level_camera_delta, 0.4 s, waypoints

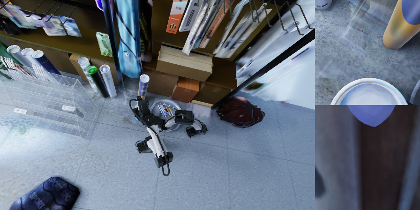R 1 1103 385, -87 7 48, 48 -2 88, 64. L -4 943 382, -25 75 61, 92 0 38, 66. Camera 1193, 13 91 40, 99 -14 0

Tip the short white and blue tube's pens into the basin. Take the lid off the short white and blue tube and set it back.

R500500499501499499481 L500502497499501499495
